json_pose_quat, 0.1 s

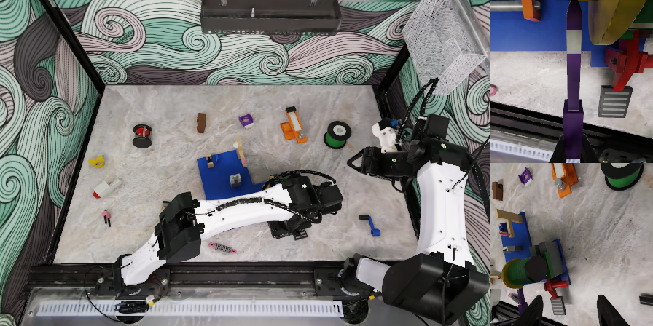R 270 -307 221, 42 41 -81, 0 -89 -45, 50. L 129 -112 112, 3 3 -100, 27 -96 -2, 14. Camera -90 0 890, 48 -1 -88, 0 -100 1
{"right": {"position": [0.270, -0.307, 0.221], "rotation": [0.227, -0.950, 0.050, -0.208], "gripper": 0.050}, "left": {"position": [0.129, -0.112, 0.112], "rotation": [0.013, -0.991, -0.134, -0.018], "gripper": 0.014}}

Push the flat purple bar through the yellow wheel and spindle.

{"right": {"rotation": [0.228, -0.950, 0.050, -0.208], "gripper": 0.049}, "left": {"position": [0.124, -0.111, 0.118], "rotation": [0.009, -0.991, -0.133, -0.015], "gripper": 0.000}}
